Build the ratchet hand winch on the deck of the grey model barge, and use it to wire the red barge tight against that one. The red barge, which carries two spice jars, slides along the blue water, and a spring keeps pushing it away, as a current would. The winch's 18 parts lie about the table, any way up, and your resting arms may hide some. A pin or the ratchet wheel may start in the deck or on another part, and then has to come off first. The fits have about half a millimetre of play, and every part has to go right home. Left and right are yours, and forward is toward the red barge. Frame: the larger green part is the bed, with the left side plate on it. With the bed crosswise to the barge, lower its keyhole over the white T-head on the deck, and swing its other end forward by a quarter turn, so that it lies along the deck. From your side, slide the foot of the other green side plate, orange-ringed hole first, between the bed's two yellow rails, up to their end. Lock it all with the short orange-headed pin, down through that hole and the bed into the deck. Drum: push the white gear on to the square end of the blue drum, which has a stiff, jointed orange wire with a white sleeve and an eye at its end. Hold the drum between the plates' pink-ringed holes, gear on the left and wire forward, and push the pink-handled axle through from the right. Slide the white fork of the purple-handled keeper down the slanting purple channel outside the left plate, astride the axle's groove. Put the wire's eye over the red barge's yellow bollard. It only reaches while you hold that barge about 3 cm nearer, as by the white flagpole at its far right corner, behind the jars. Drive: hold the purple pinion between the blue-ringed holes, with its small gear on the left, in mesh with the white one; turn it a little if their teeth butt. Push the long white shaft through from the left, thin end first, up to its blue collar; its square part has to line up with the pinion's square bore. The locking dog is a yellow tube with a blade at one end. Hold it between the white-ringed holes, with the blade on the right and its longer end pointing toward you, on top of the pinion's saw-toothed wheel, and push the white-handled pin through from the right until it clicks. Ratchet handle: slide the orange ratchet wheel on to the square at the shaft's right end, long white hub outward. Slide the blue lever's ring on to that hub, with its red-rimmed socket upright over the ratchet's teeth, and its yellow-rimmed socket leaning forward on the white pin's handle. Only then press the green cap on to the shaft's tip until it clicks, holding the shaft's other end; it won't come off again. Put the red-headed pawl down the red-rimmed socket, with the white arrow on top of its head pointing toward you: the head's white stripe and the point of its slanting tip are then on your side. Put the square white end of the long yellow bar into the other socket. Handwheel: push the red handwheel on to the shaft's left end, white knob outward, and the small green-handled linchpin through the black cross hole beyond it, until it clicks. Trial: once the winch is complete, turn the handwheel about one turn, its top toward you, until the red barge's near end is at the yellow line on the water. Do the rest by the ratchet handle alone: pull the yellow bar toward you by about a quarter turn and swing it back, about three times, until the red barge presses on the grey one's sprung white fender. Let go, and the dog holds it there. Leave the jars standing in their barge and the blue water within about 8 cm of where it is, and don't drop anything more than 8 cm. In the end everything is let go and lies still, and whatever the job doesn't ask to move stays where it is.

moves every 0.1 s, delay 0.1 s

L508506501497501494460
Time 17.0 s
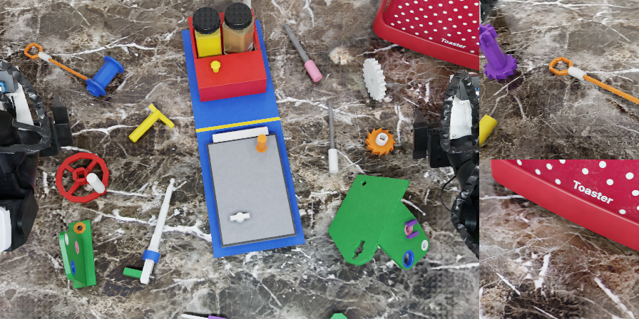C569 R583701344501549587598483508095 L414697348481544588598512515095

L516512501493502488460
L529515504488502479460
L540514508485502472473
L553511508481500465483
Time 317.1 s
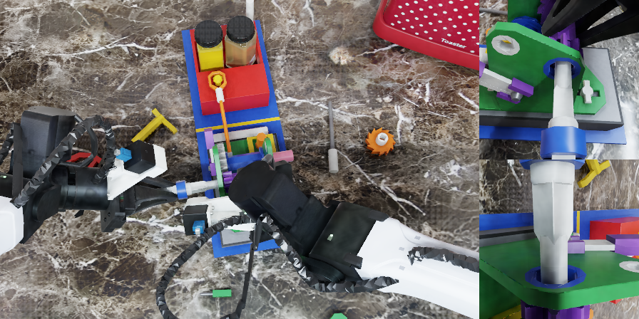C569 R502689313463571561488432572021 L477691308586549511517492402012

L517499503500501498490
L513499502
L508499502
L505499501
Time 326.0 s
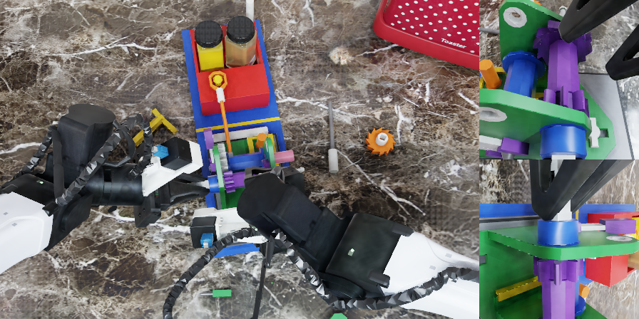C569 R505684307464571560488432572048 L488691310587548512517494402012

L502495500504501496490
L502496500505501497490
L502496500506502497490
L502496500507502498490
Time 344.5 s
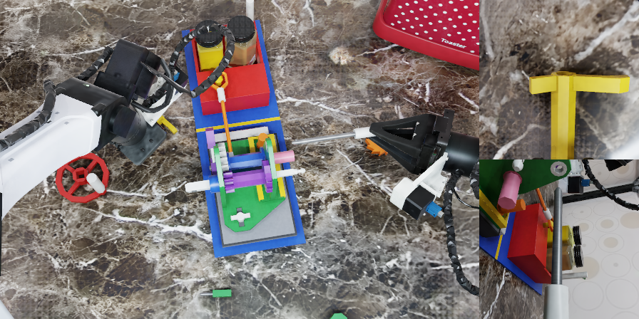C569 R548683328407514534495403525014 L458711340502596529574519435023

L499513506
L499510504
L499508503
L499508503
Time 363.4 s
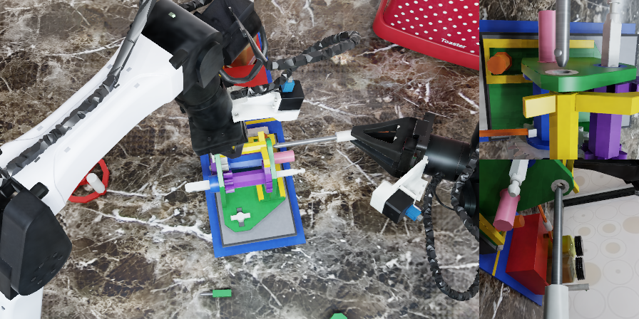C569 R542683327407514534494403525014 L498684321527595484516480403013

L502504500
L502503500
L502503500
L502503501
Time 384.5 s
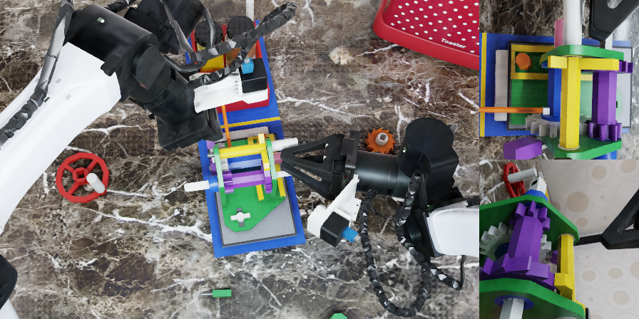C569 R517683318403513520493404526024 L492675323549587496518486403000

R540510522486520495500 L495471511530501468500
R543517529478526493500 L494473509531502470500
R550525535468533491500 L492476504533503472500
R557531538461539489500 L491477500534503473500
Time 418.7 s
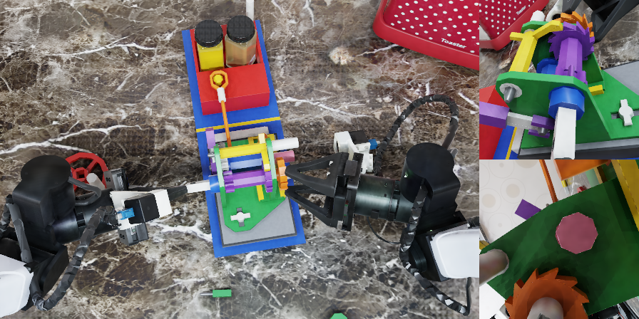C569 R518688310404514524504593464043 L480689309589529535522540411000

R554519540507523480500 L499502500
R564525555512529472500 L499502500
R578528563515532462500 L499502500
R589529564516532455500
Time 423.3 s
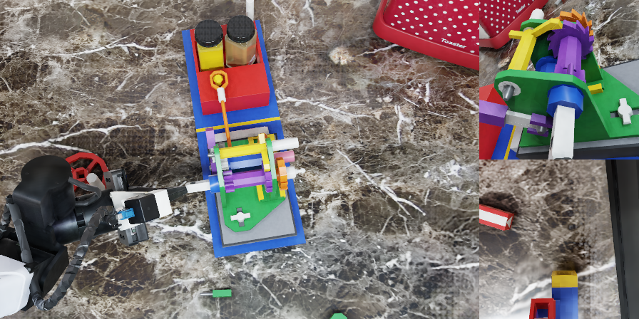C569 R627703336504595530599500487034 L480689309589529535522540411000

R492516504
R493512501
R493509500
R493507500
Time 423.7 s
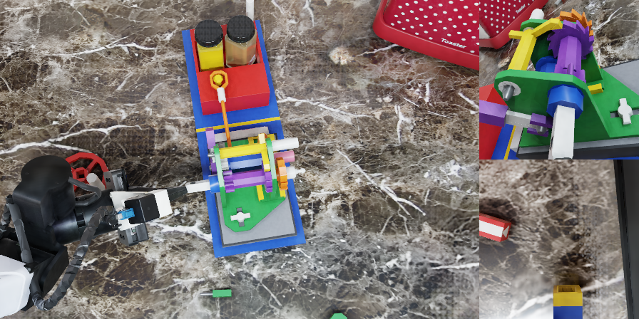C569 R627706337504595531599500487034 L480689309589529535522540411000

R493506500
R492507499
R492507499
R493506499
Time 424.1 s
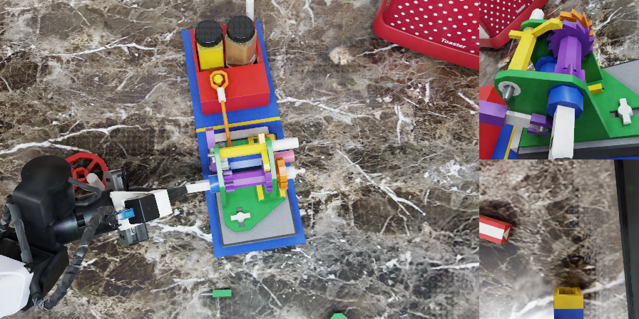C569 R626707337503595531599501487034 L480689309589529535522540411000

R496503500
hold
hold
hold
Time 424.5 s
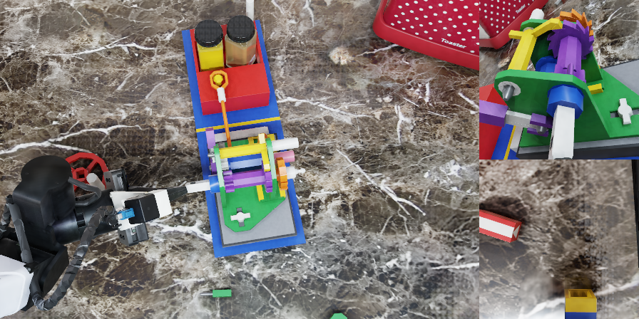C569 R625708337502595531599502488034 L480689309589529535522540411000

hold
R500500499499500500466
R500500499499500500466
R500500499499500500483
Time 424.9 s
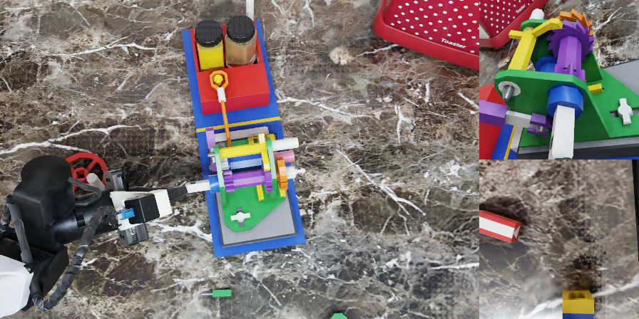C569 R625708337502595532599502488018 L480689309589529535522540411000

R500500499499500500483
R500500499499500500483
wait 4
R498494496498500501490
R497488494497500501490
R495475493
R495463493500501499490
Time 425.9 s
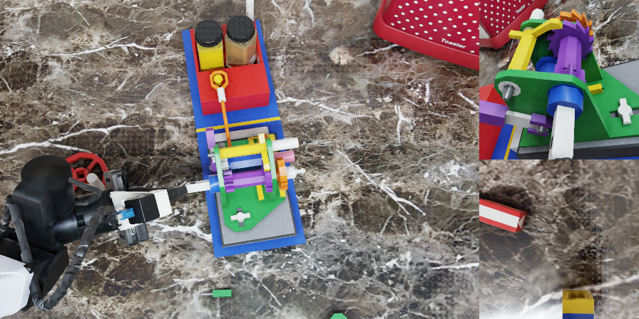C569 R624708336499596528599504488018 L480689309589529535522540411000

R485452489503501495490
R475443484505501492490
R464436498511498485490
R460437511515495481490
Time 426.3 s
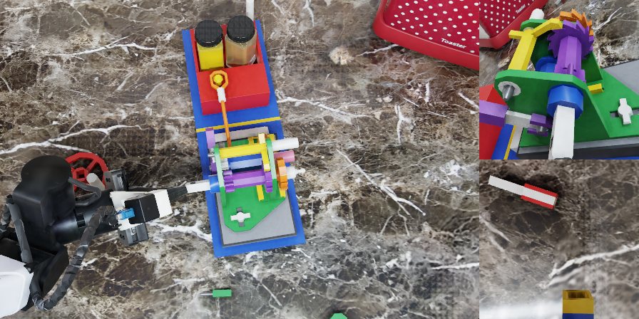C569 R617696333502596529600501490018 L480689309589529535522540411000

R456442529521494480490
R455445541527494480490
R451446544532496484490
R447443543537497487490
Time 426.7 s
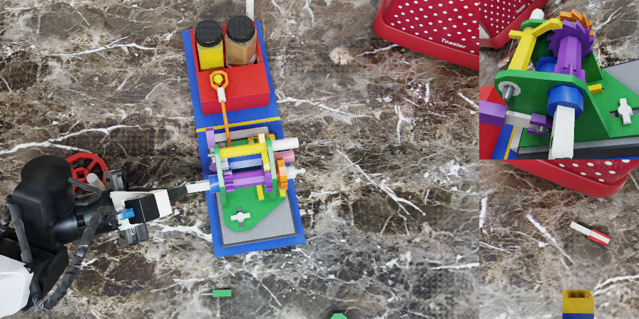C569 R597680341512588546599485504017 L480689309589529535522540411000

R442438535541498493490
R440434529543498498490
R438430519544499504490
R437428512545499508490
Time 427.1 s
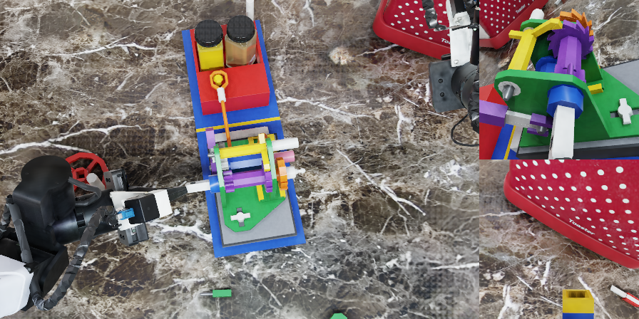C569 R574670348510570571597476510017 L480689309589529535522540411000

R437430500545499514490
R437431492545499519490
R440440480543500524490
R443447471541500528490
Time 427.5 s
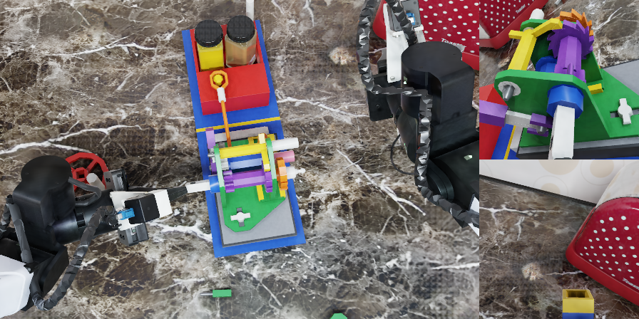C569 R548660345495544590597481514017 L480689309589529535522540411000

R455472463533501528490
R467490460528503527490
R487509461520505522490
R499519464516506518490
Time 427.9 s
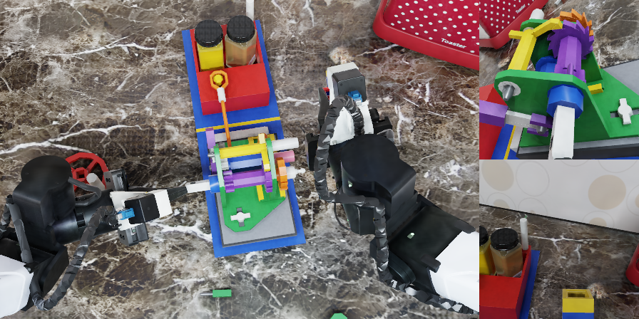C569 R528665331481523595597493521017 L480689309589529535522540411000

R510520470512508514490
R513517473510508512490
R507503480509507512490
R501494486508506511490
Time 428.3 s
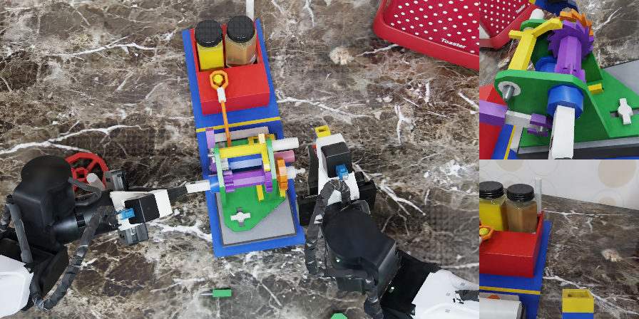C569 R528682319480521596597492522017 L480689309589529535522540411000

R493486493507505511490
R491484497506504510490
R496483500505504509490
R499479503506505510490
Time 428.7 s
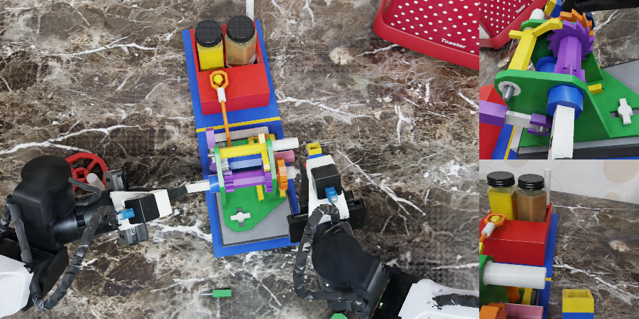C569 R524685315480519596597493521017 L480689309589529535522540411000

R500480503505504509490
R502481504505504509490
R502481504505504509490
R502481504505504509490
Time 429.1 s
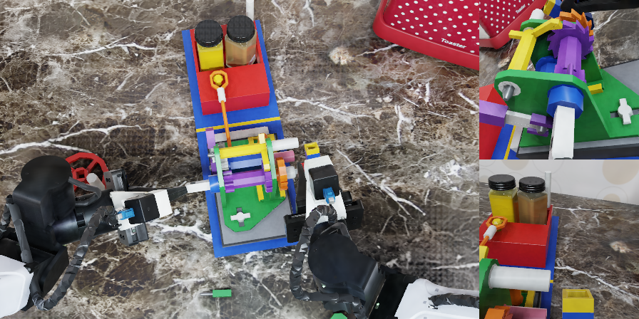C569 R524684315481519596598494521017 L480689309589529535522540411000

R502482503505503508490
R501486502504502506490
R501491501502501504490
R501495501
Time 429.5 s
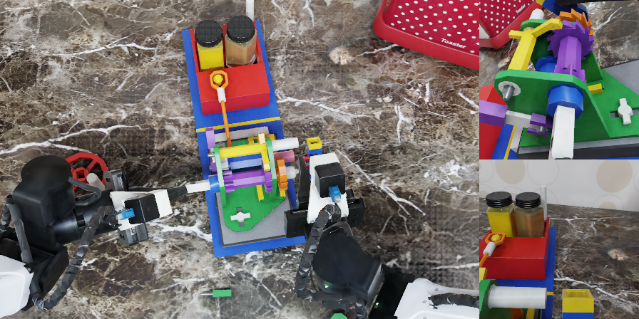C569 R524681316483514597598499518017 L480689309589529535522540411000

R500497500
hold
hold
hold
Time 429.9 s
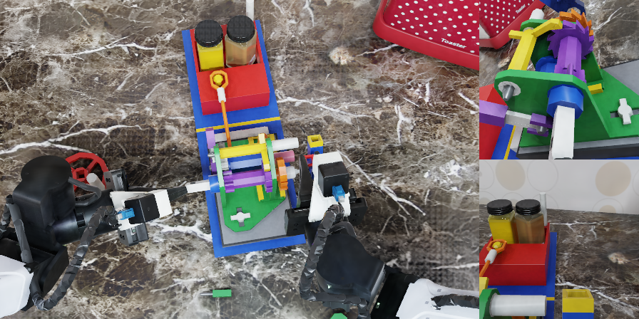C569 R524679316483513598598501517017 L480689309589529535522540411000

hold
hold
hold
R500502500
R500502500
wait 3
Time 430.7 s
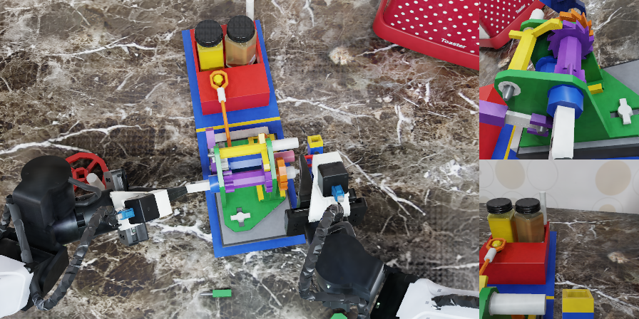C569 R524680316483513598598500518017 L480689309589529535522540411000

hold
R498500500
R497500500
R496499500
R495499500
R496501500
R498502499
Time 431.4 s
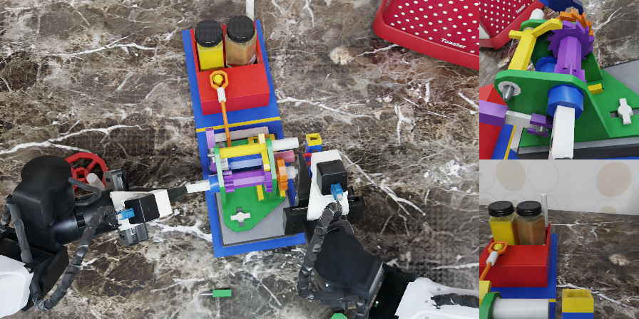C569 R523679316483513598598501518017 L480689309589529535522540411000

R499504499
R499504498
R499504498
R499504499
R500504500
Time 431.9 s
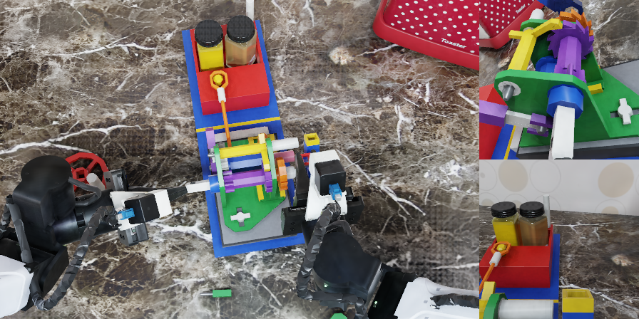C569 R523679316482513597598501518017 L480689309589529535522540411000

R501503500
hold
hold
hold
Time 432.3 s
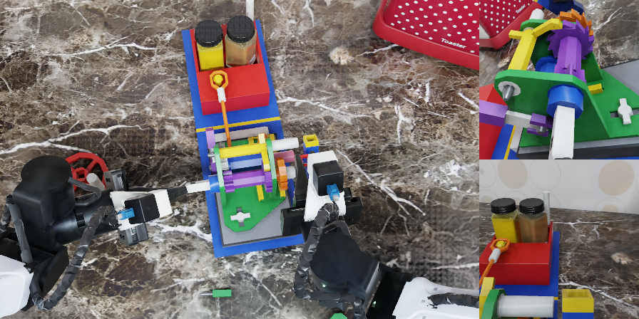C569 R523680316482514597598500518017 L480689309589529535522540411000

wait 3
R499499500
R498499499
R497499499
R496499500
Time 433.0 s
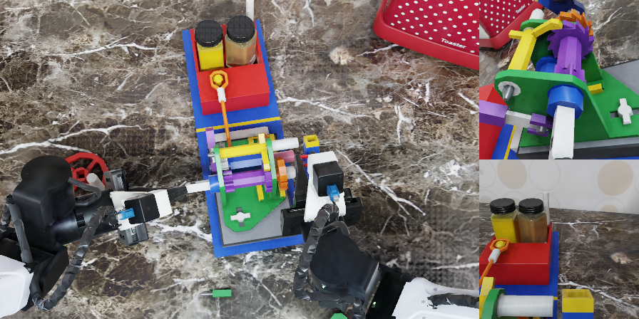C569 R523679316482513598598500518017 L480689309589529535522540411000

R495499500
R494499500
R493500500
R494500500
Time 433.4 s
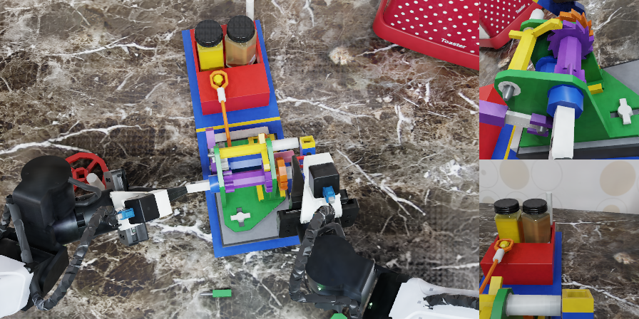C569 R521679315482513597598500518017 L480689309589529535522540411000

R494500500
R495498500
R495498500
R495499501
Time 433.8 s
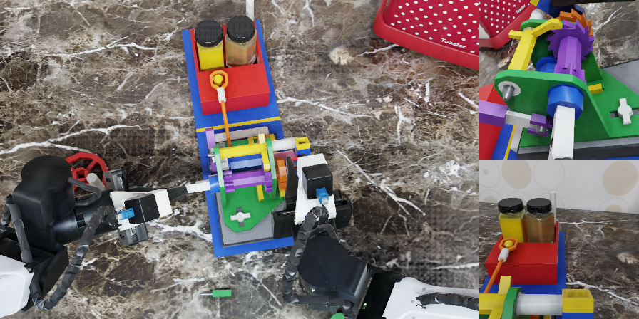C569 R519679315482513597598500518017 L480689309589529535522540411000

R495500500
R494501500
R493500500
R495500500
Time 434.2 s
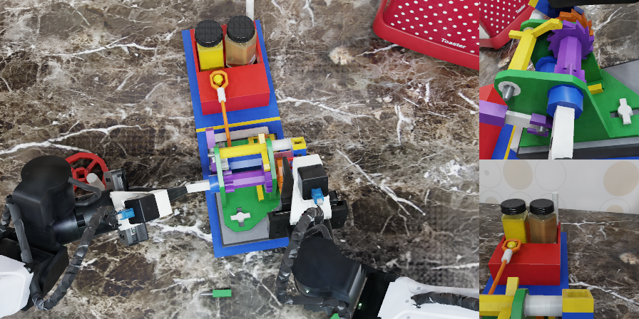C569 R518679315483513598598500518017 L480689309589529535522540411000

R496500500
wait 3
R496499500500498500490
R493499499500497501490
R490498498500497502490
R488498498500496502490
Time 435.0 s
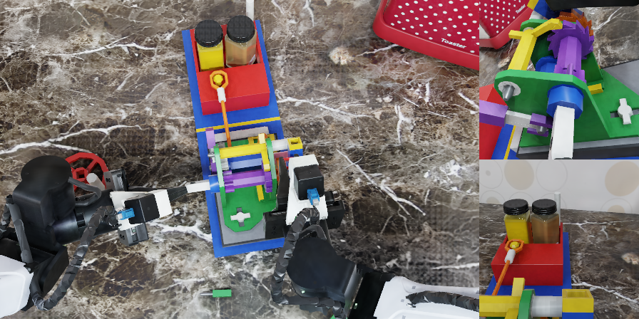C569 R517679315482513598598500518017 L480689309589529535522540411000

R488498498500496502490
R489498498500496502490
R490497498500496503490
R491497498500496503490
